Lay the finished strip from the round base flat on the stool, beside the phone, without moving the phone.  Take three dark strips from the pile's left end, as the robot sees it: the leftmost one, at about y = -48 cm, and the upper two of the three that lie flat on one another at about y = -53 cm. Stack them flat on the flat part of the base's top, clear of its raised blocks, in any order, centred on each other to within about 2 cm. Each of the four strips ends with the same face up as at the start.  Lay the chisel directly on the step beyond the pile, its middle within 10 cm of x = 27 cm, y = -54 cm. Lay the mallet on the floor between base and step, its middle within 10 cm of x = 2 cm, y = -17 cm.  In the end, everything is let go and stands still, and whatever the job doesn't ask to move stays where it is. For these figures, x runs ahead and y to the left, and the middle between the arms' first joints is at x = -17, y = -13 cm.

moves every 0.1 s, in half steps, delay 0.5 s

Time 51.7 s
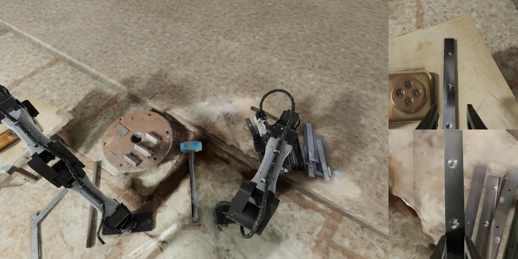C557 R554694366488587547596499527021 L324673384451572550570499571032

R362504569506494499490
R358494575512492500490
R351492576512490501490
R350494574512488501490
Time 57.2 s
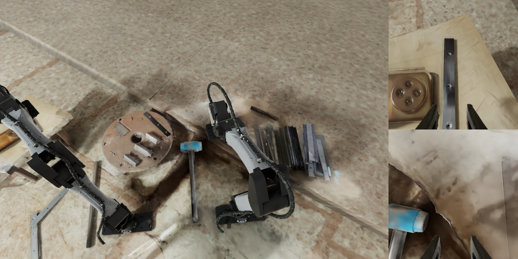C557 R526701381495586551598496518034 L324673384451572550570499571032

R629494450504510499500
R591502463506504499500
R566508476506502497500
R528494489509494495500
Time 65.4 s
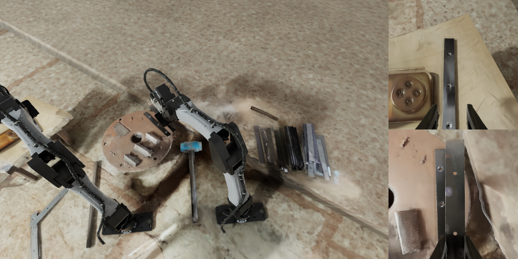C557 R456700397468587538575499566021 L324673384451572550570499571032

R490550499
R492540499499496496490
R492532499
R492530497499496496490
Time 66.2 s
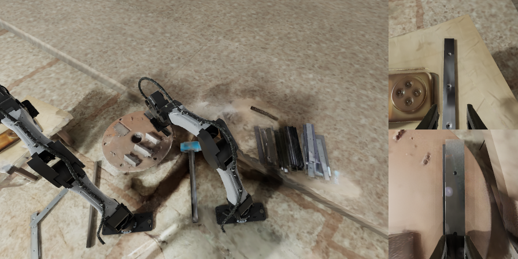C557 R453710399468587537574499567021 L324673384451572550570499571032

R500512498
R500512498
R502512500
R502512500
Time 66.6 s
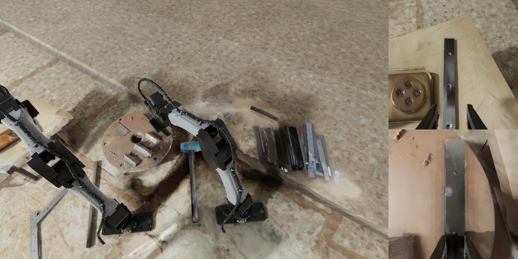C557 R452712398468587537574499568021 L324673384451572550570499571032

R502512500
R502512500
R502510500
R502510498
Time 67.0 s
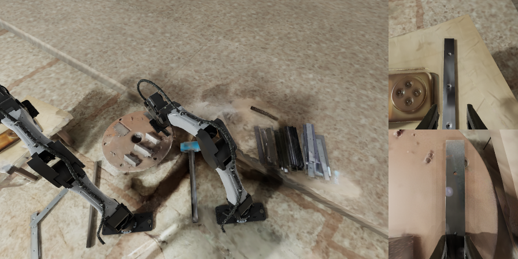C557 R452712398468587537573498568021 L324673384451572550570499571032

R502510498
R502510498
R502510498
R502510498
R504510497
R504506499496502498514
R504504497496502498514
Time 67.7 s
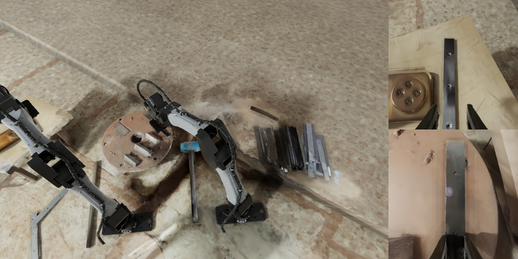C557 R451712398468587537573498569021 L324673384451572550570499571032

R504488497498502500513
R505464495502502502500
R532438488502510502500
R557412481502520502500
R607406467502528502500
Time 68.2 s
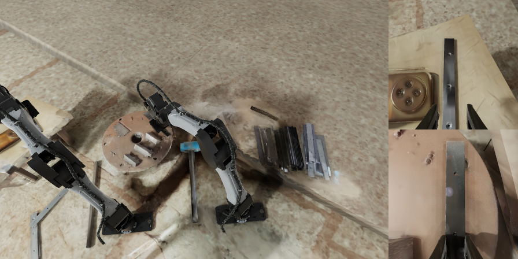C557 R451713399468587537573498569033 L324673384451572550570499571032

R645400456506534503500
R673406457507538505500
R678418466509540505500
R672432465511540505500
R666444462509538505500
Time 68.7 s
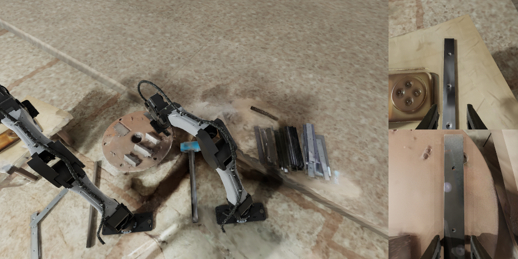C557 R455712396470588537575498567034 L324673384451572550570499571032

R664446462511538505500
R662444462511536505500
R663448458512534503506
R661454452510532501506
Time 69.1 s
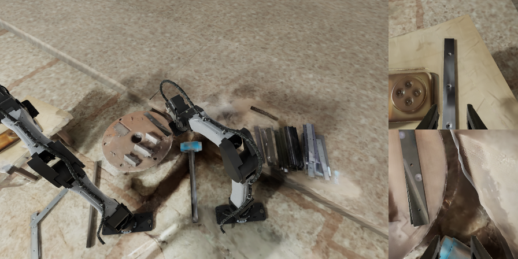C557 R483706389478588541585496552034 L324673384451572550570499571032

R658462447506528501500
R654466443504526500500
R651470440504522500500
R645476436504518500500
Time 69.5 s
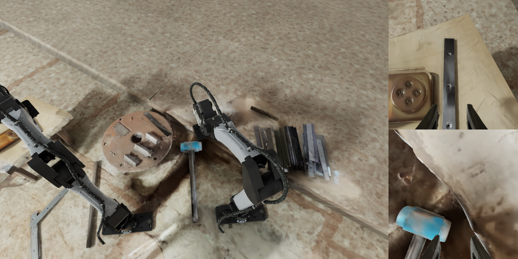C557 R511703384487587548594496533037 L324673384451572550570499571032

R631486438504514500500
R616496442504512500500
R578502455506506503500
R553502466506504501500
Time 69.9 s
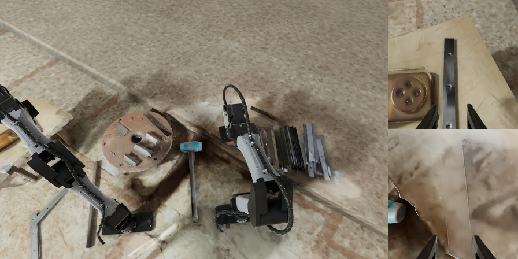C557 R540701378499586552599494512039 L324673384451572550570499571032

R518490484510496501500
R500478496510494499500
R492472501510494501500
R492472499510496501500
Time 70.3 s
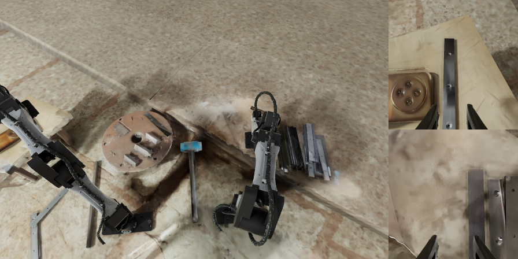C557 R565704369507587550600494496039 L324673384451572550570499571032

R492472499508498501500
R492472497508498501500
R494474497508500501500
R496476498506500501500
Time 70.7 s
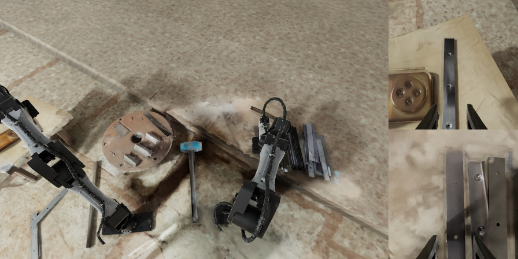C557 R567706367507586550600494497039 L324673384451572550570499571032

R498484498
R500490500
R502492502
R502496502
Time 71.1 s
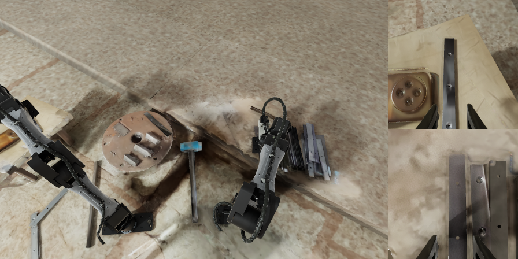C557 R566704367506585552600495498039 L324673384451572550570499571032

hold
hold
hold
R502512496496502501500
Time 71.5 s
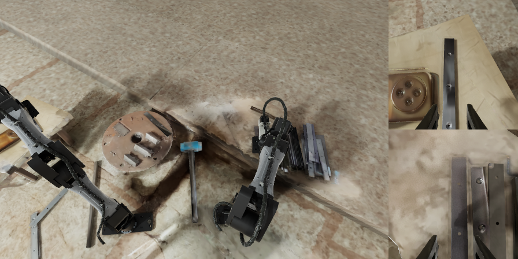C557 R566703367505585553600495498039 L324673384451572550570499571032

R501526492491502505500
R501534490487502506500
R499542490485500508500
R497544490485500508500
R495544489485500508500
R493536491487498506495
R493530491489498505495
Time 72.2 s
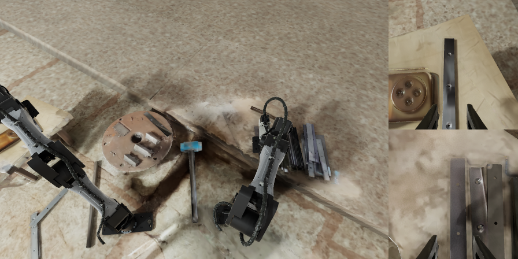C557 R567704367505585552600496497039 L324673384451572550570499571032

R493526489491498505492
R493528489491498505495
R491528489491498505492
R493524489492498503494
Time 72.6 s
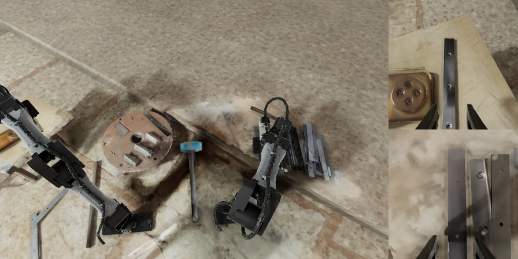C557 R567707367503588548600498497038 L324673384451572550570499571032

R493520489494498503472
R493518491494500503475
R493518489494500503480
R493518489494500503480
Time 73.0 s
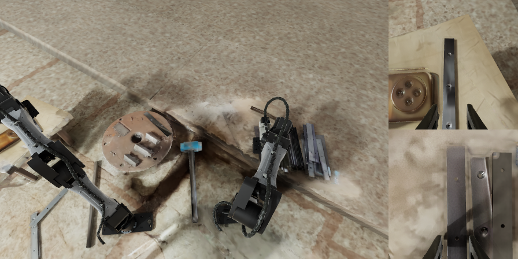C557 R567708367502588547600499497028 L324673384451572550570499571032

R495518489494500503480
R493504491498500500490
R493492493504500499490
R495472493
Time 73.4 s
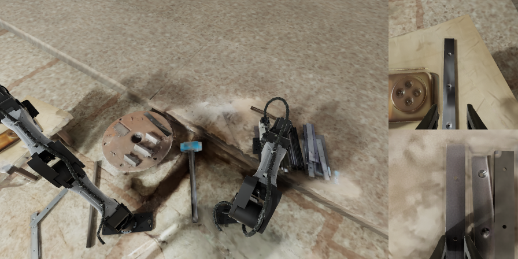C557 R567708367502588547600499497021 L324673384451572550570499571032

R497452494500502500490
R498438498
R501426504500500498490
R507438511
R507454511506502497490
R507468509507502495490
R509468511509502495490
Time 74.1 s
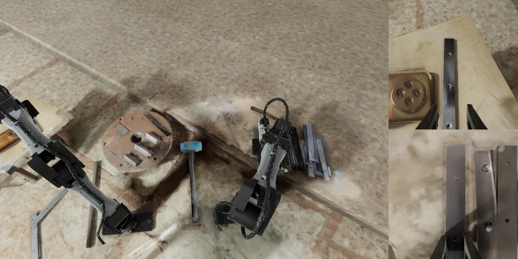C557 R566706364501590545600500497021 L324673384451572550570499571032

R510466515511502493490
R512466518511502493490
R510468517511500493490
R508474513509502495490
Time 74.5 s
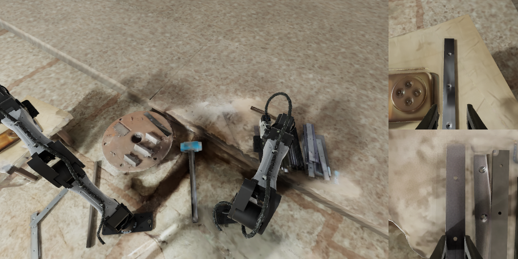C557 R565703364500591542600502497021 L324673384451572550570499571032

R505484509506502497490
R503492504
R503494504
R503496504
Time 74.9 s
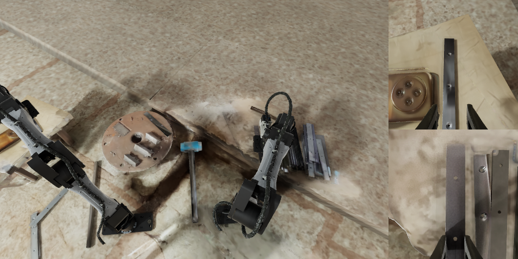C557 R566700365501590544600501497021 L324673384451572550570499571032

R504498502
hold
hold
hold
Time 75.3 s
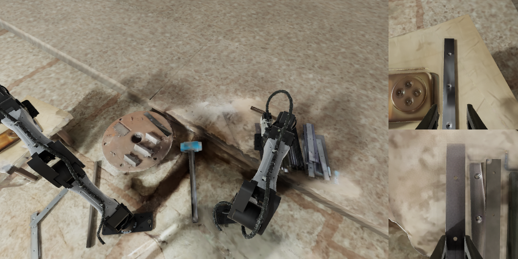C557 R566699365502589546600500497021 L324673384451572550570499571032

R477500505500494500490
R454498512500490498490
R410498525502480500490
R381500531504476500490
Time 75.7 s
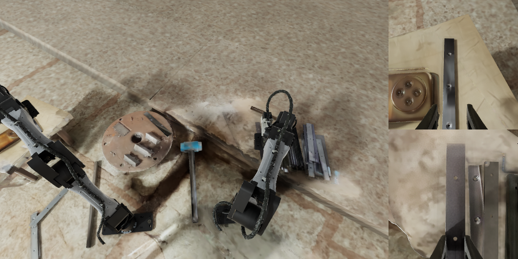C557 R567699366502588547600499497021 L324673384451572550570499571032

R358504537504474502490
R352506538502476502490
R352510542502478502490
R353510548502480500490
R354502556506482501490
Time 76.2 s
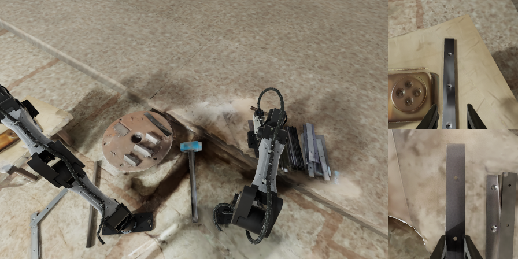C557 R554697370497587548600498509021 L324673384451572550570499571032

R351494560510480501490
R351490562510480503490
R349492562510478503490
R345494561510476503490
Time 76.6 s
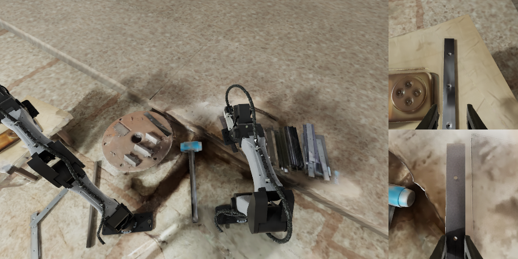C557 R526698375486587547595499530021 L324673384451572550570499571032

R341496559510474503490
R340500556508472503490
R340502554508472501490
R351516550506472501490
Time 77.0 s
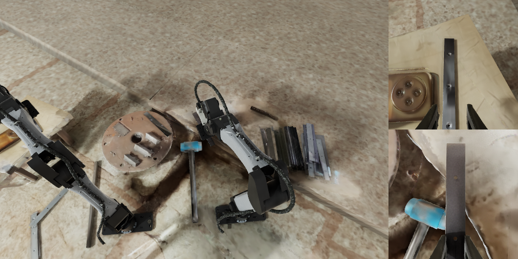C557 R500697383477586546589499545021 L324673384451572550570499571032

R360530543504472500490
R398558529495480493490
R427580519488486486490
R459580505486492484490
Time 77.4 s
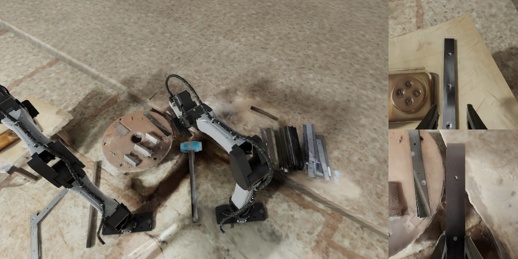C557 R473696392468583545581499559021 L324673384451572550570499571032

R482572496486494484490
R497562490488496486490
R499554492491496489490
R499542494493496491490
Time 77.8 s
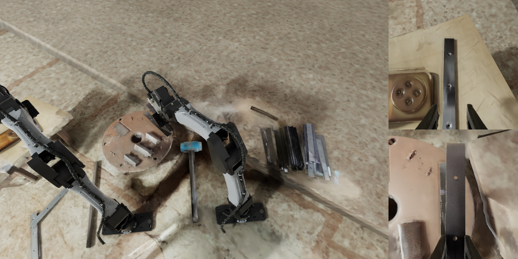C557 R453701400464583542575499566021 L324673384451572550570499571032

R499536494495496491490
R499528494495496493490
R499526494497496494490
R499524494497496494490
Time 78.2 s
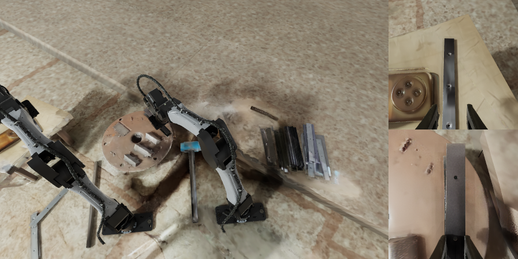C557 R451708400468587538574499567021 L324673384451572550570499571032

R499526494497496494490
R499524494497496494490
R499516494497496496490
R500510496
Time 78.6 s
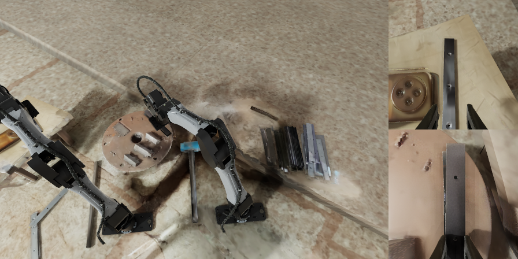C557 R451710400468587537574499567021 L324673384451572550570499571032

R502510496
R503510494
R503510494
R503510494
R503510494
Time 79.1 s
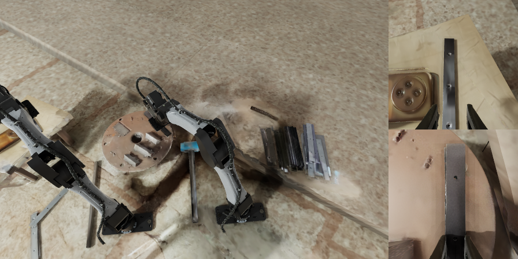C557 R451711399469588536573498568021 L324673384451572550570499571032

R503510494
R503510494
R503510494
R503510494
R502506496498500498514
R503504494498500498514
R502488496500500500513
R506466503504502502500
R510426499507502505500
R515392496507502507500
R522376489509502509500
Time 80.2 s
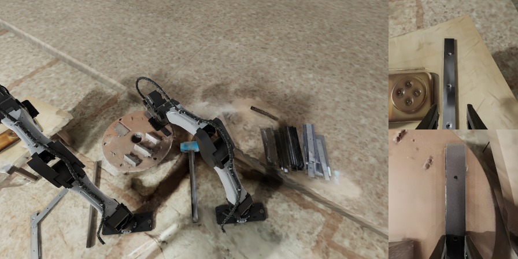C557 R450712399469589535572498569034 L324673384451572550570499571032

R529368481511504511500
R526390483511504511500
R517416492511504511500
R510442501509504509500
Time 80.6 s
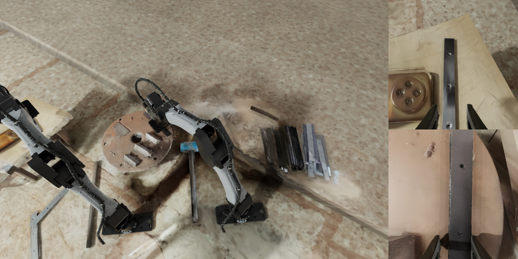C557 R452712397472591532572498569034 L324673384451572550570499571032

R508456503507504507500
R505456505507504507500
R505456507509504509500
R503456508509504509500
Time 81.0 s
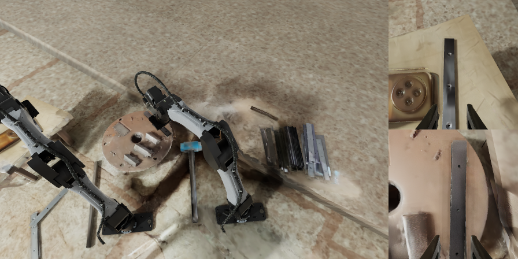C557 R454701394471590533572498569034 L324673384451572550570499571032

R503460508509504509500
R499474506505502507500
R497492506
R497504506
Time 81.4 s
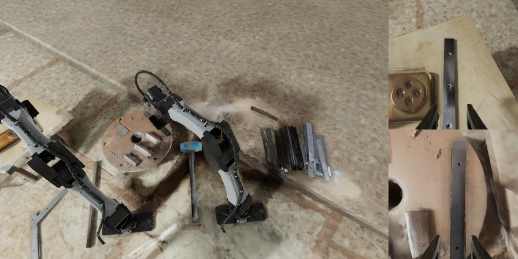C557 R455701394471590533572498569034 L324673384451572550570499571032

R498506504
R498506504
R498506502
R500508502
